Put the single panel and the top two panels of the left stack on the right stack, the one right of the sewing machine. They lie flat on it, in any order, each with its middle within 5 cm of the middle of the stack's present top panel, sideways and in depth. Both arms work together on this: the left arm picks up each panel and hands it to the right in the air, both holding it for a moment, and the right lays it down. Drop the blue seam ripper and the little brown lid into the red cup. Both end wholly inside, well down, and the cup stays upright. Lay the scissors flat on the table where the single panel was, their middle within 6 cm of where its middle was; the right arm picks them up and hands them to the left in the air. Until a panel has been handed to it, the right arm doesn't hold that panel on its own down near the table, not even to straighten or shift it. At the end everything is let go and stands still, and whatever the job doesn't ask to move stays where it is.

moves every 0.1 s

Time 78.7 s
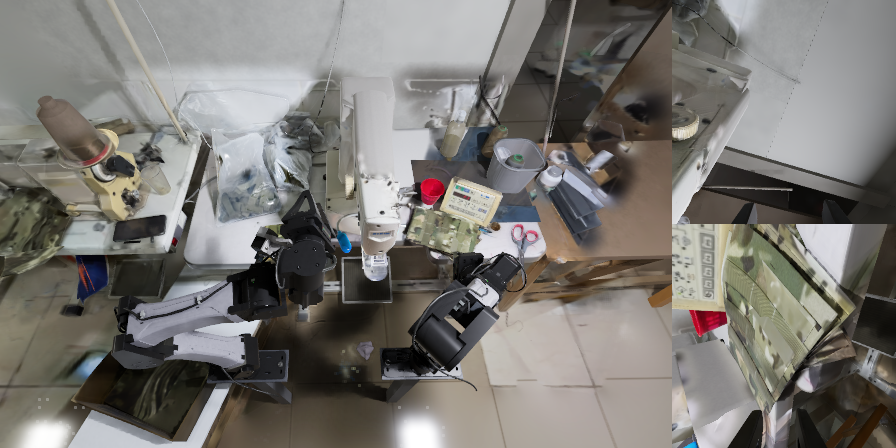C557 R587730368492559581505581442022 L488636351501500600465407501041

R499444479492499500500
R501463483490497500500
R501488486488494501500
R509511490483489499500
R518518494480486495500
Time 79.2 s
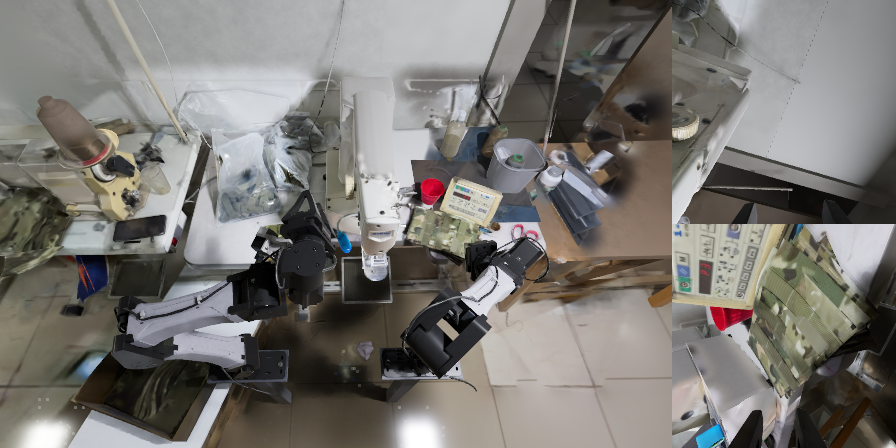C557 R591719367489565575512576436022 L488636351501500600465407501041

R526514498481483491524
R528510498482481488524
R528510496482479488512
R527512494481479489500
R527513493481478490500
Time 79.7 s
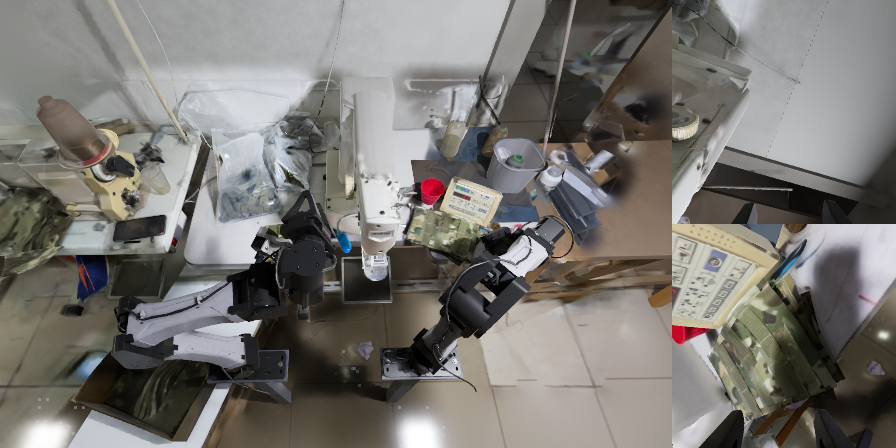C557 R605723373486579560538560430046 L488636351501500600465407501041

R526513491480478490500
R525513490480478491500
R524512489479477492500
R523512488479477492500
R522512487478477493500
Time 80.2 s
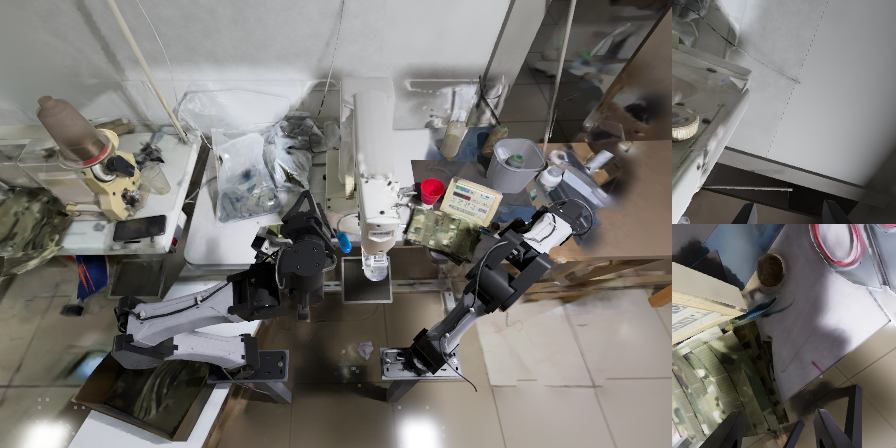C557 R621727377488590542562540433046 L488636351501500600465407501041

R520512486478477493500
R519512487478476494500
R518513486477476494500
R518513485477476494500
R517512484476476494500
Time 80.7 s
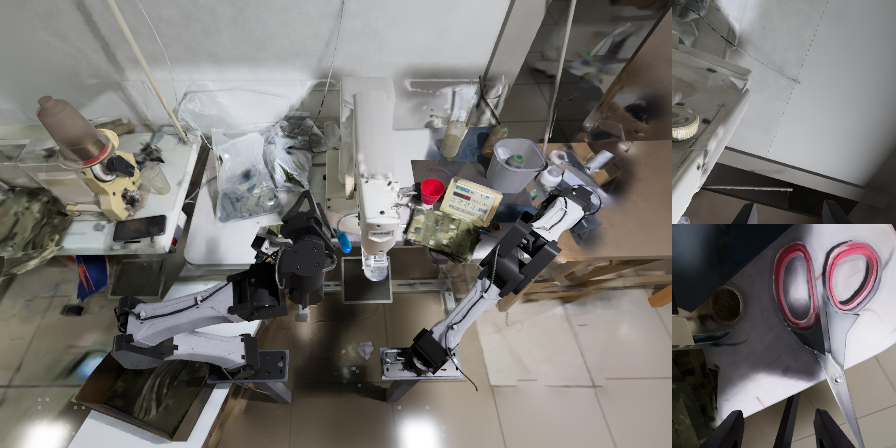C557 R636731380495597524582518445046 L488636351501500600465407501041

R515511483477477495500
R507508481480482498500
R501510478482485500500
R498511477484488501500
R499512480486489500500
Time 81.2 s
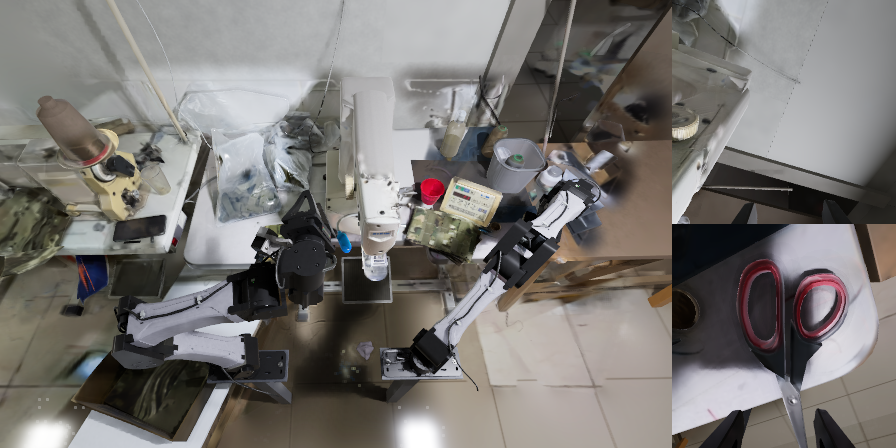C557 R643735380502599511591503459046 L488636351501500600465407501041

R499511483488490500500
R497508485489492501500
R496508486491494501500
R495509487493496501500
R494511487494497501500
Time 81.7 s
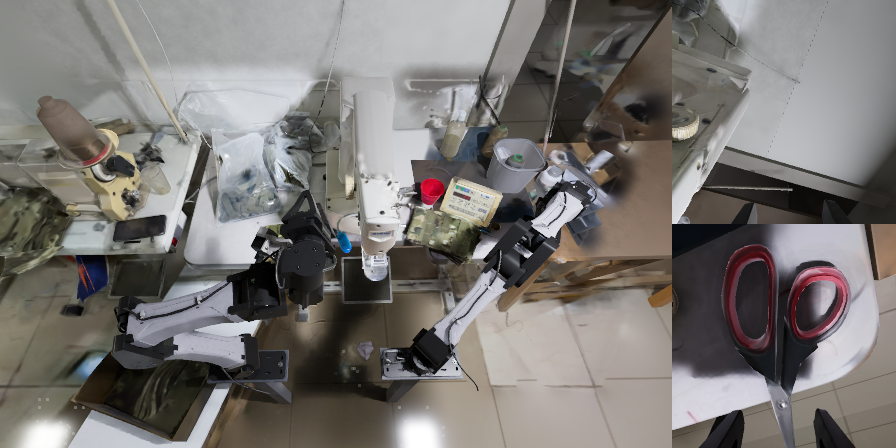C557 R643738379503600506593500464046 L488636351501500600465407501041

R494512487495497501500
R496505490496497500500
R498497492497497499500
R498492492497497499500
R496492490497497500500
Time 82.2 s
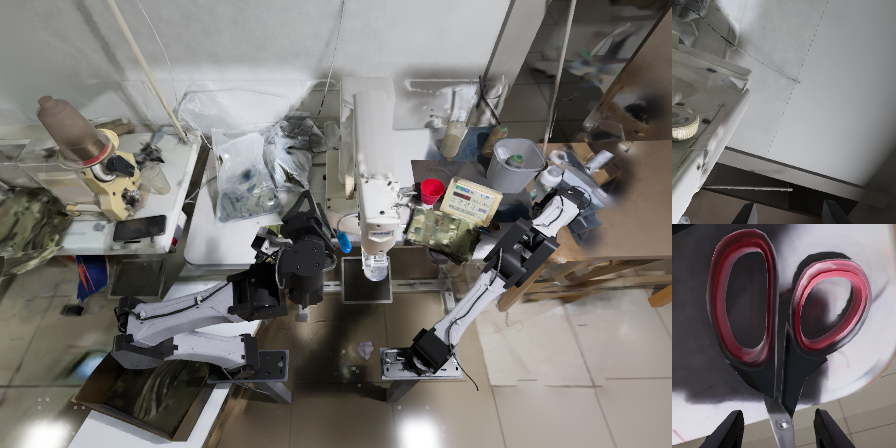C557 R643743379503600505593499464046 L488636351501500600465407501041

R495492489496497501500
R495491489496497501500
R496489491497498500500
R496489492
R496490493
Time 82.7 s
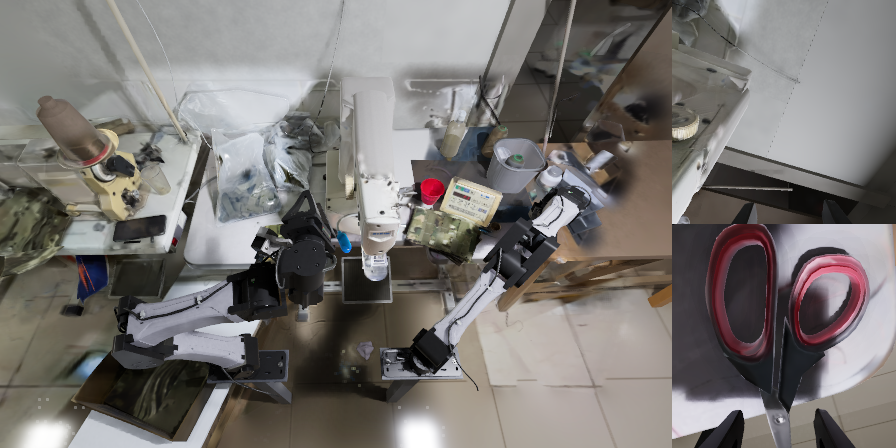C557 R643742378504600504594498466046 L488636351501500600465407501041

R496494494
R496498495
R498501497
hold
hold
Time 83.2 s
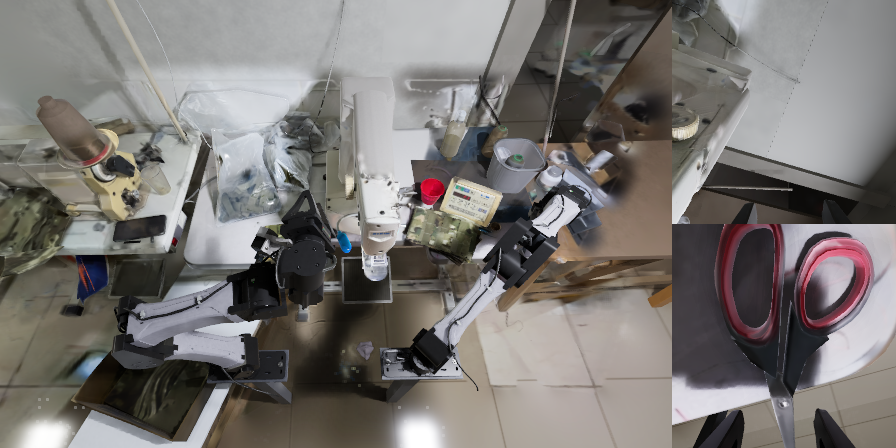C557 R642740376503600503594498467046 L488636351501500600465406501041

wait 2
R502503500
R503506501500501501500
R504509501
R504509502
R503509503
R503509503
R503509503
R503509503
R502509503
R501511502
R500511500
R500508500
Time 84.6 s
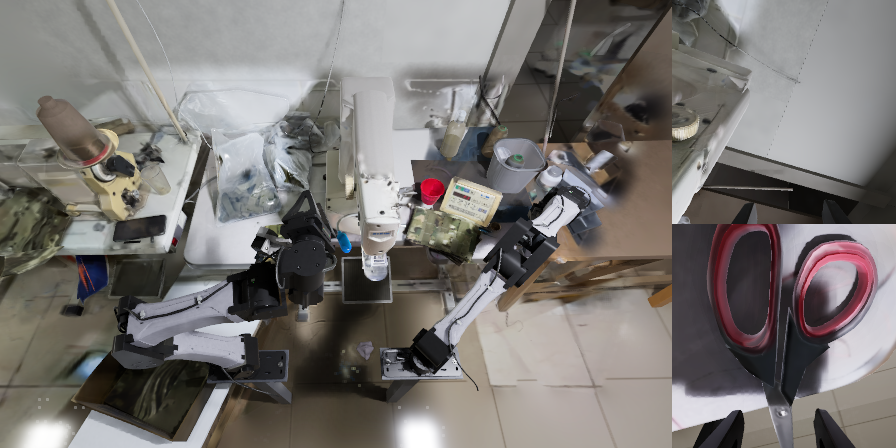C557 R643742377502600502594499467046 L488636351501500600465406501041

R501502501
R501499501
R501499501
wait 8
R501501500
R501503500499500500500
R500505500
R500507500
R500508500499500501500
R500509500
R500511499498500502500
R500512499498500502500
R500511500
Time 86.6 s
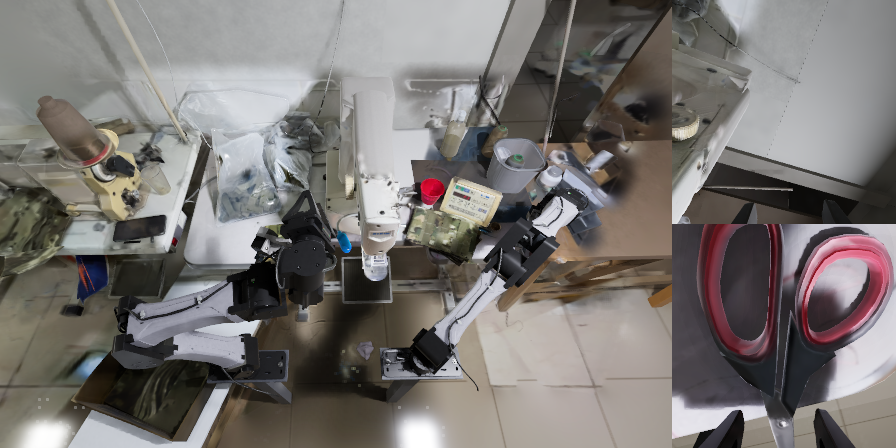C557 R642745377501600501594499467046 L488636351501500600465406501041

R501509501
R502507501499500501500
R502508501
R501509501
R500509500
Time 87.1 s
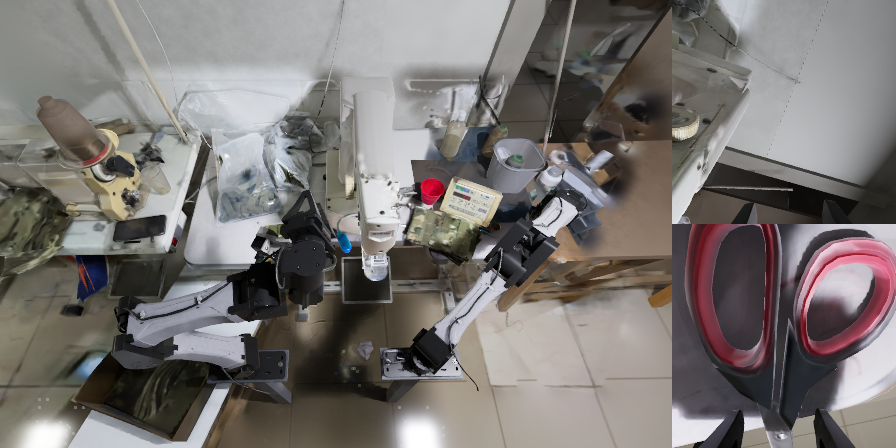C557 R643746377501600501594500467046 L488636351501500600465406501041

R500508500
R500509500498500501500
R500510500
R500510500
R500509500
R500510500498500502500
R500500500500500500500
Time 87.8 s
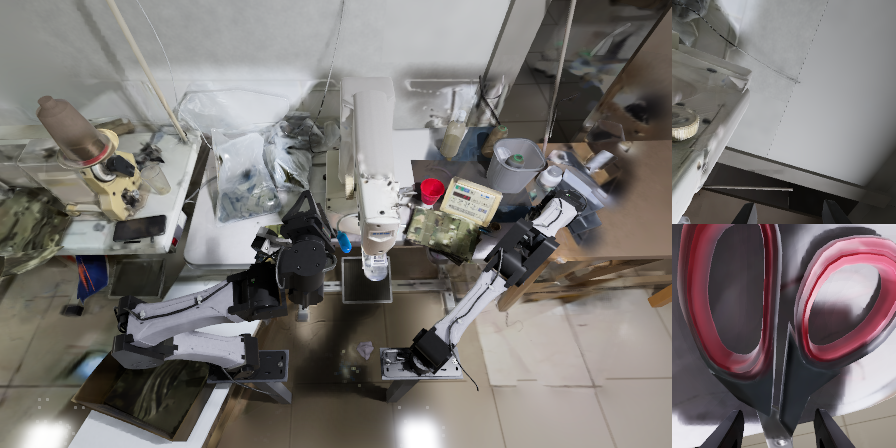C557 R643747377500600500594500467046 L488636351501500600465406501041

hold
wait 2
R498501498
R497500497
R497500497499500501460
R497500497499500501460
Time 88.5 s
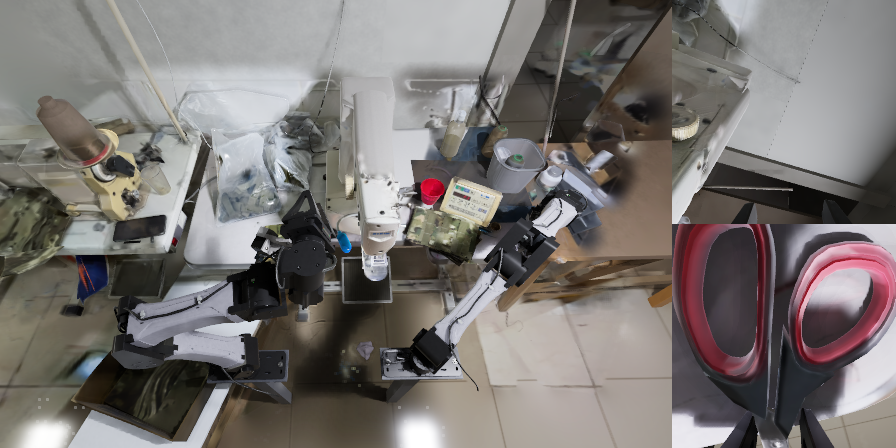C557 R643747377501600500594499467028 L488636351501500600465406501041

R496500498499500501473
R496500498499500502474
R496500498499500502474
R497489496
R498479495
R492466497503502503490
R487454500507504503490
R483452502509504504490
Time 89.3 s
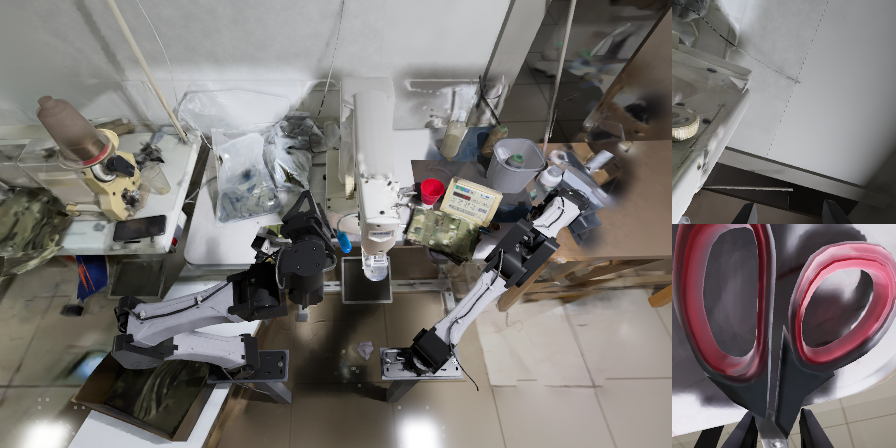C557 R642743376499600501594502466028 L488636351501500600465406501041

R476444505513506504490
R469444506516508505490
R464447507517508507490
R466448509519509507490
R469447512520509506490
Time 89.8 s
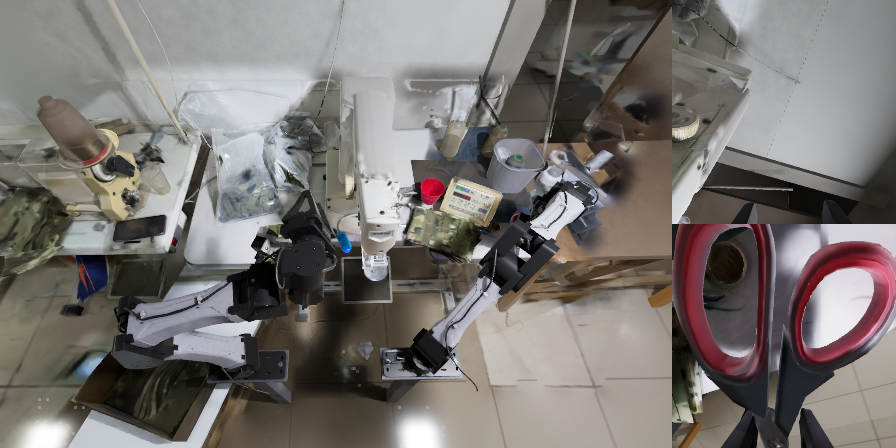C557 R632728376493599515590513459028 L488636351501500600465406501041

R470447513520509505490
R479457513517507503490
R480456512517506503490
R479454511518506504490
R475449509519506504490
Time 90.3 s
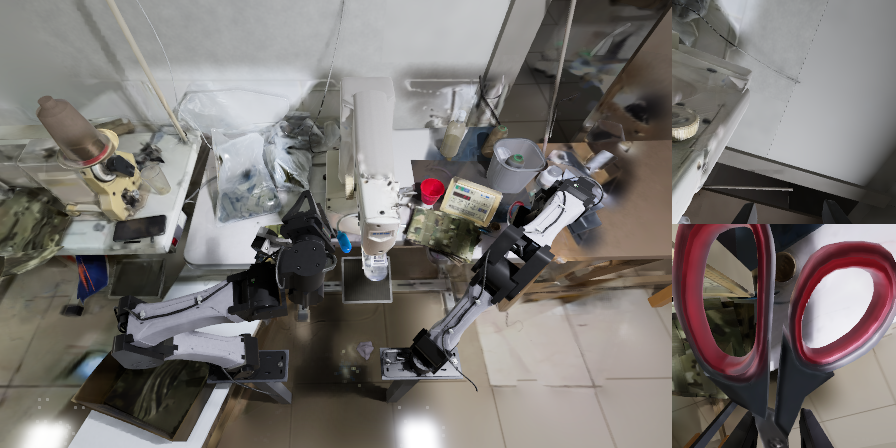C557 R623715376489595529586524454028 L488636351501500600465406501041

R481454509517505503490
R481451507517505503490
R480452505517506504490
R476449502518507505490
R481455502516505504490
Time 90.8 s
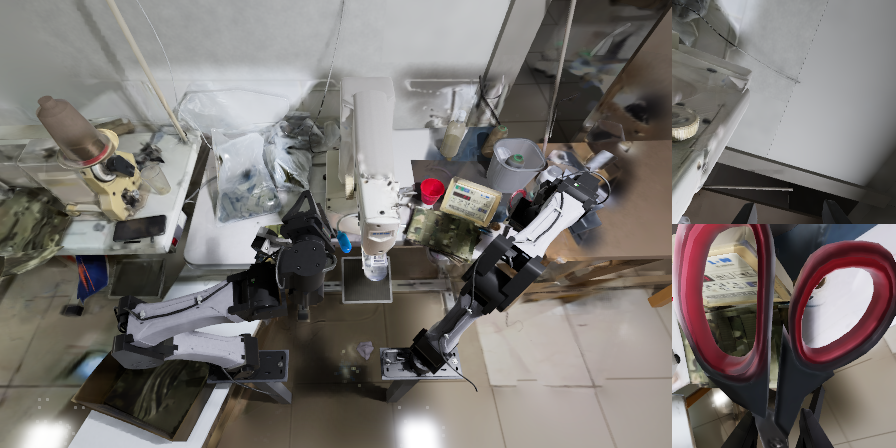C557 R616702376489589543582533453028 L488636351501500600465406501041

R481452501516505504490
R479452500516505505490
R475448497516505506490
R477455497514504505490
R476454495514503506490
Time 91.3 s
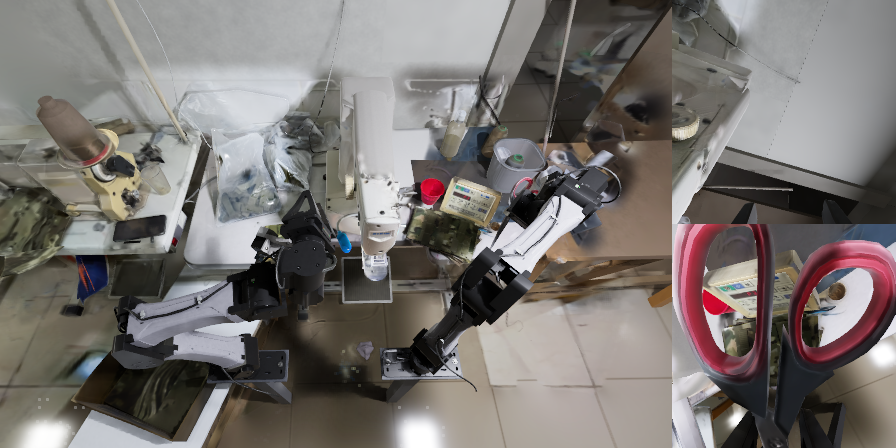C557 R611688375490582556578541453028 L488636351501500600465406501041

R475454494514503507490
R472450493515504508490
R476455495513503506490
R474451495514502505490
R473449494515502506490
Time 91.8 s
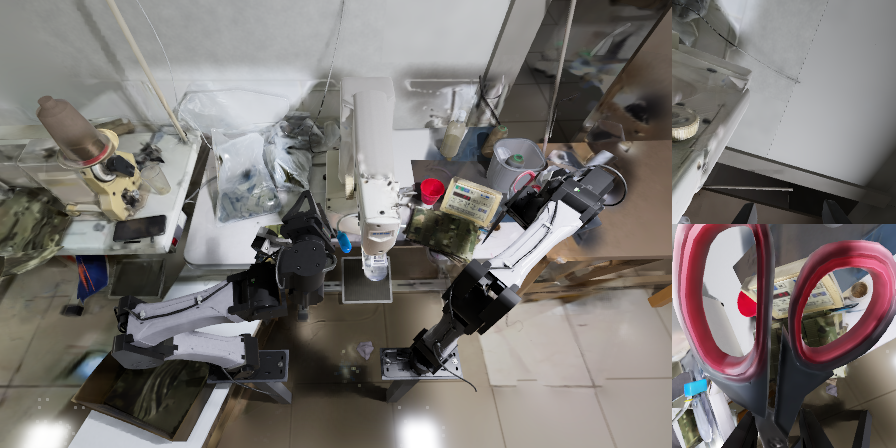C557 R604678372487576564572551454028 L488636351501500600465406501041

R471443492516503506490
R475448494515502504490
R473446493515502503490
R472447493515502504490
R469443491516502505490
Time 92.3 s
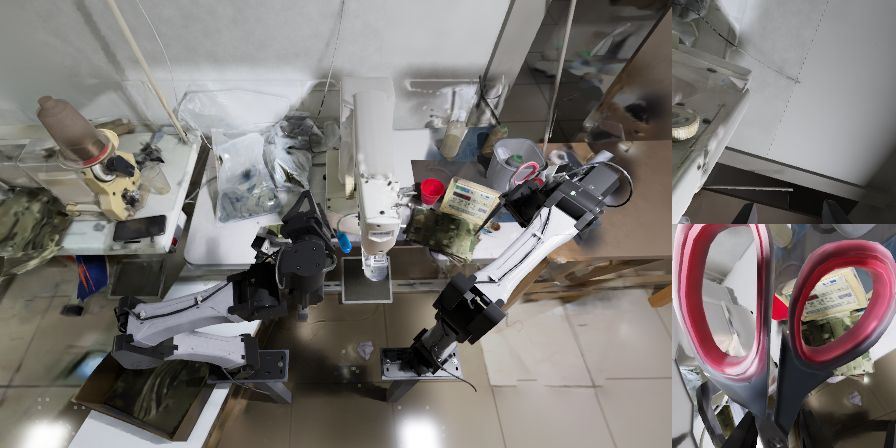C557 R597665370487568572567559456027 L488636351501500600465406501041

R473450492514501504490
R471450492515501504490
R468450491514501506490
R465447490515501506490
R469452492514500504490
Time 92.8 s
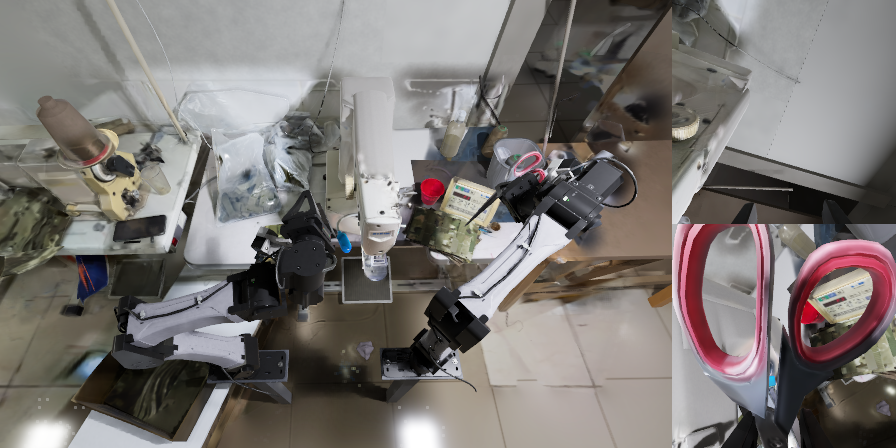C557 R590653367488559580562567460027 L488636351501500600465406501041

R465453492514499504490
R462454492514498505490
R458450491514498506490
R463457493513497504490
R459457493513497505490
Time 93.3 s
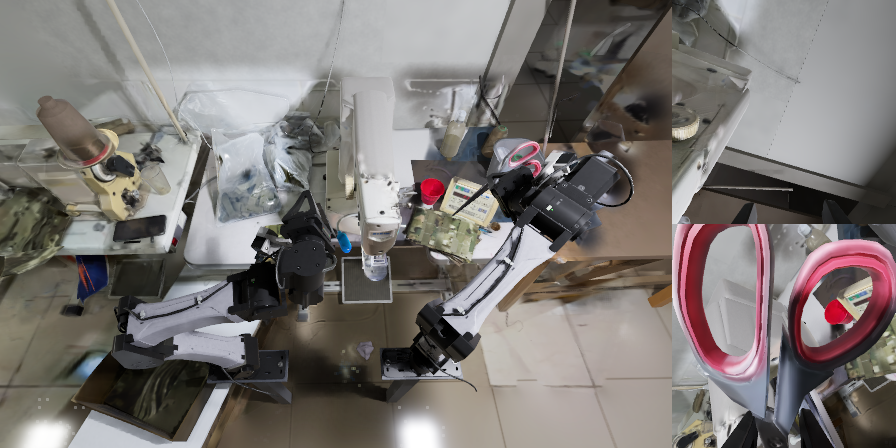C557 R581642364487551585557574464027 L488636351501500600465406501041

R457459493513497506490
R453455494514497506490
R464459494514498503490
R465458496515499501490
R464459499515500501490
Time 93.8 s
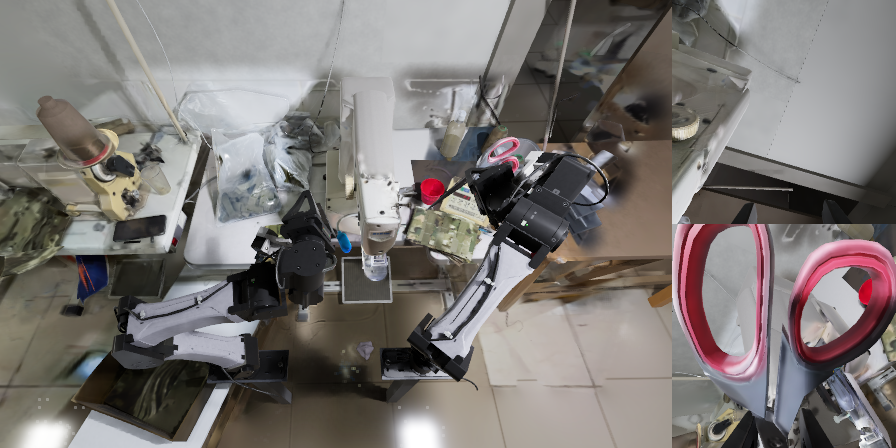C557 R565634362479544587549582470027 L488636351501500600465406501041

R459459501515499502490
R473465500513502501490
R477469503513504502490
R475472507512504503490
R466471509513503504490
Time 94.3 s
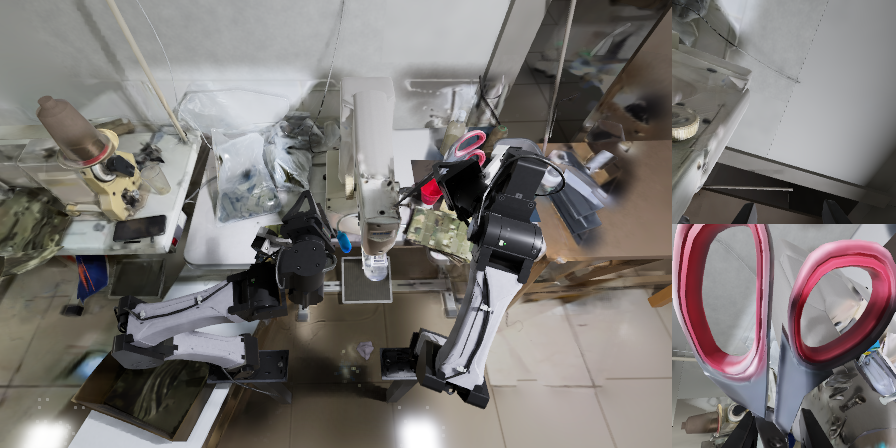C557 R548631362470540587546585477027 L488636351501500600465406501041

R479468507514505503490
R483468508515508504490 L501499502500500500512
R482470511515509505490 L502499503500500500512
R468471511515505506490 L503498504500499500507
R482469510515507506490 L503498504
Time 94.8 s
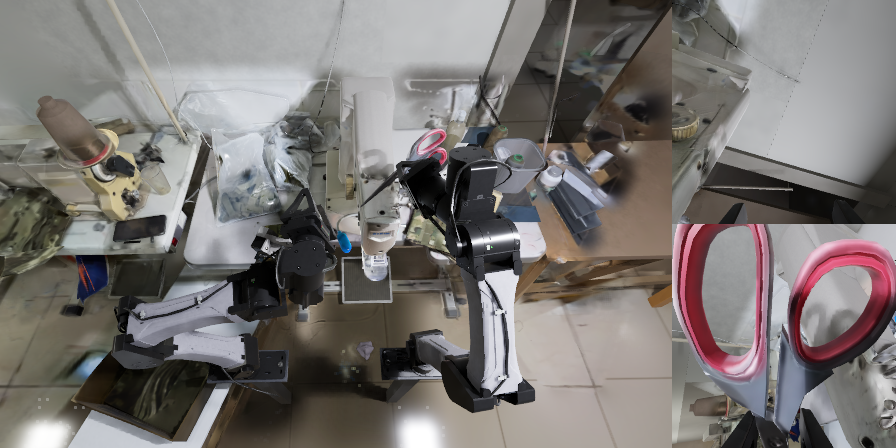C557 R531631364464538585546587480027 L489636351501500600465406501053

R486468513516509508490 L505498506
R483470516516508509490 L506496509
R470473515515504511490 L507494512
R479470512515505510490 L506493510
R481470515515506511490 L505490509
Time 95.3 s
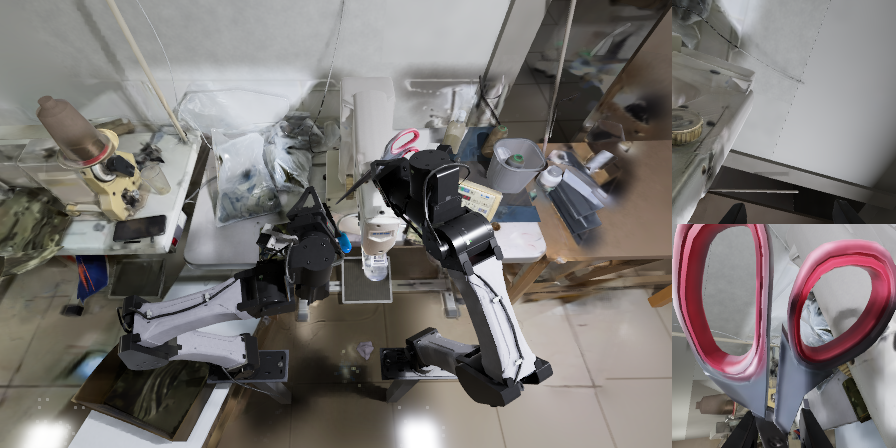C557 R520633367463534586543589483027 L491638354501501600467406502053

R480473517514505511490 L504488509501500497500
R476477517512503511490 L504487509501500497500
R478477516511503511490 L505488509
R480476513511502511490 L506489507501501497500
R487474509511502510490 L504489506501501497500
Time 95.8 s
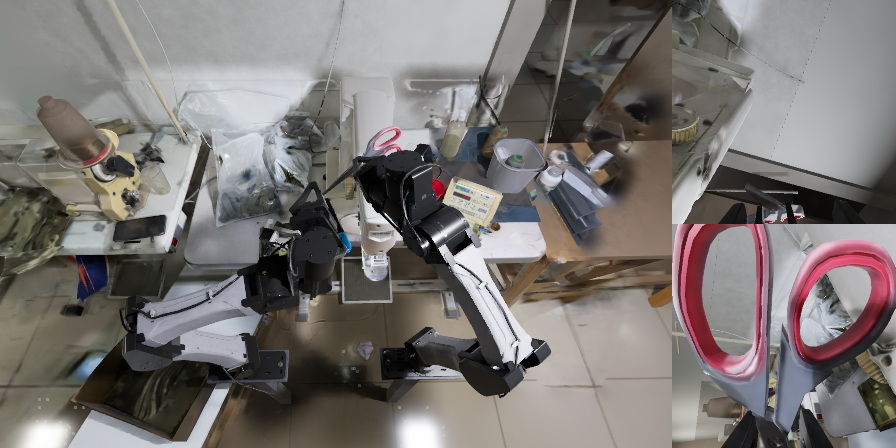C557 R512635371462531587539591485027 L492637356501502600467406502053

R491473508511503510490 L503489505
R492473507511502509490 L502489505502500497500
R491475507510502509490 L502489505
R490476507509502508490 L502490505
R490477507509502508490 L502492505
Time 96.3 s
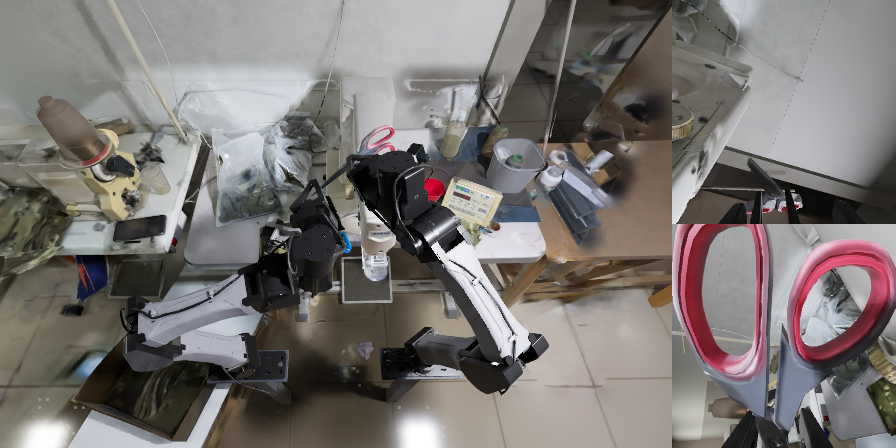C557 R508635373461528587537592487027 L492636357502501600465406501053

R490477507509502508490 L502493505
R492477507509502508490 L502493505
R494476505509502508490 L502493505
R497475504509502508490 L502493504
R498475503509502508490 L501492503
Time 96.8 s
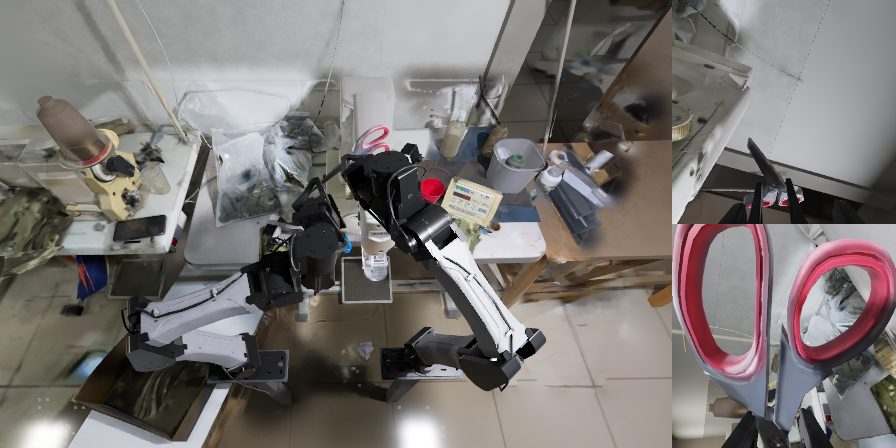C557 R506636374460528587537592487027 L493636358501501600465406501053

R499474503509502507490 L500492501
R499474503509502507490 L499495500
R499476502508502507490
R499479502507501506490
R500484501505501504490
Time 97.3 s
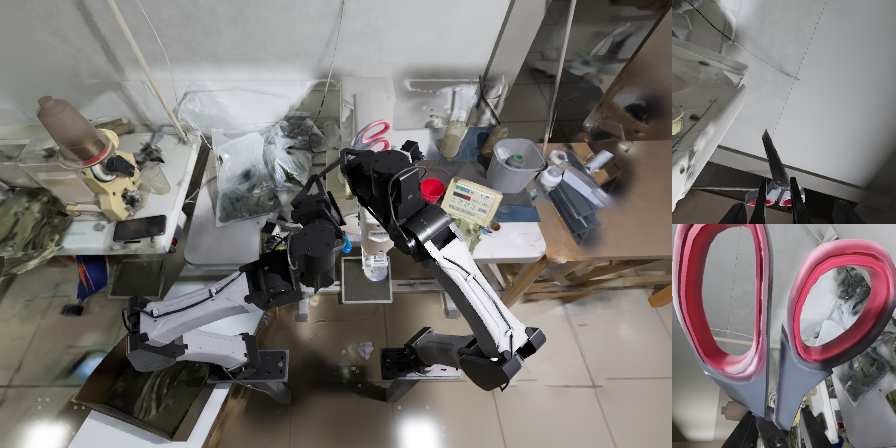C557 R506632375460521589532594492027 L493634358501500600464407500053

R501489500503500503490
R501493499
R501495499
R501496499
R501497499
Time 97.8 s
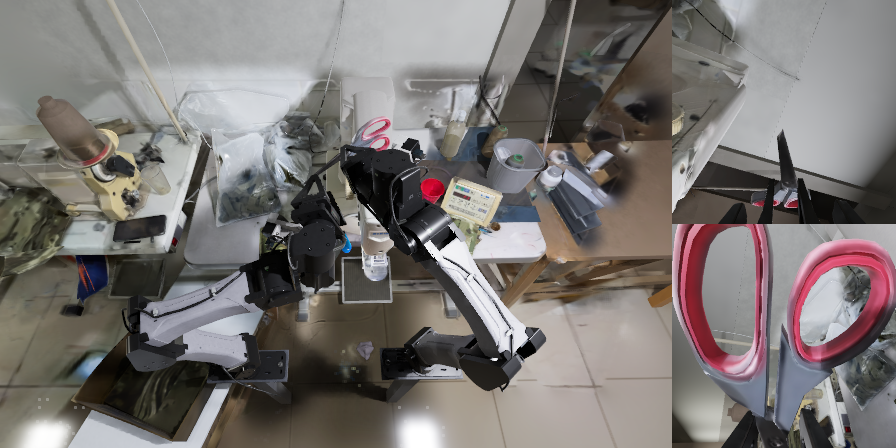C557 R506630375460519590531595494027 L493634358501500600464407500053

R500497499
hold
hold
R499502499
R499503499
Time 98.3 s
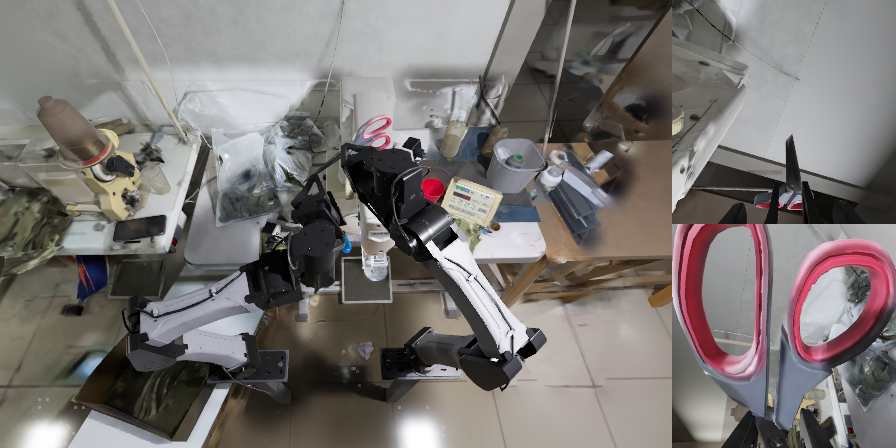C557 R506629375460518590530595495027 L493634358501500600464407500053

R499503499
R499503499
R499503499
R499503500
R500503500
R499503500
R499503499
R498504499 L500501511
R499506499499500498490 L500501520
R499507500 L500500523
R499506500 L503498520
R499506500 L505494516501503498500
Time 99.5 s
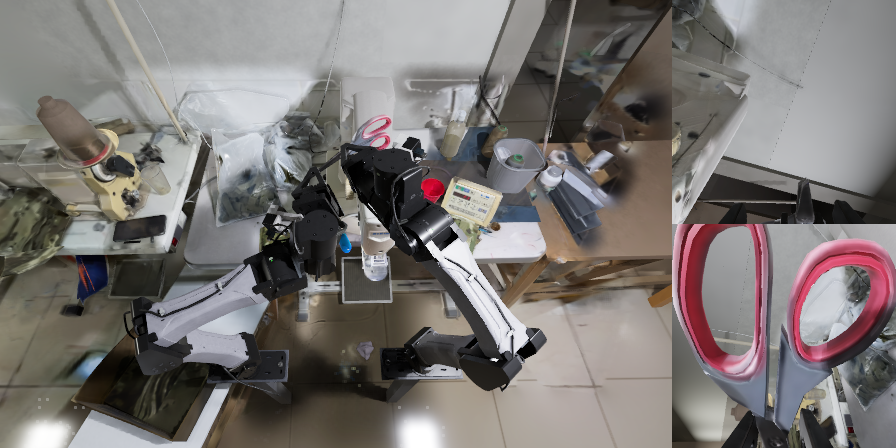C557 R506629375460518590530595495027 L492637365498501600466406501053

R499506500 L504492514501503498500
R499507500 L504491511501503497500
R499507500 L503491509501503497500
R499506500 L502492508502502497500
R499505499 L502493508501502498479
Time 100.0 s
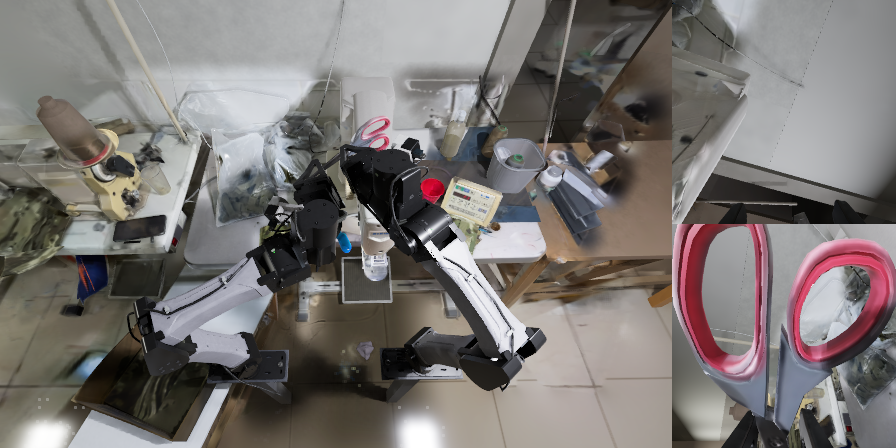C557 R505630375460518590530595494027 L493636370499502600466406501049

R500503499 L502493508501502498479
R501503500 L501493507502502498489
R502501500 L501493504502502498467
R502500500 L501493502502502498467
R502498500 L502495500501502499488
